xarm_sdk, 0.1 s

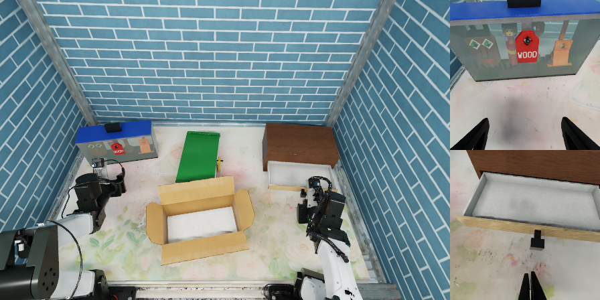R 277 -351 98, 78 0 -63, 3 -100 4, 0. L 378 348 105, 90 10 -41, 11 -99 0, 75. Camera -132 -48 875, 64 -2 -77, -1 -100 2
right.set_servo_cartesian([276.9, -351.0, 98.2, 176.2, -51.1, 4.7])
right.set_gripper_position(0)
left.set_servo_cartesian([377.8, 348.4, 104.8, -179.8, -65.5, 6.2])
left.set_gripper_position(682)

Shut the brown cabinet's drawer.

right.set_servo_cartesian([287.7, -360.5, 92.6, 177.6, -54.6, -0.8])
left.set_servo_cartesian([378.1, 348.4, 105.1, -179.8, -65.6, 6.2])
left.set_gripper_position(684)
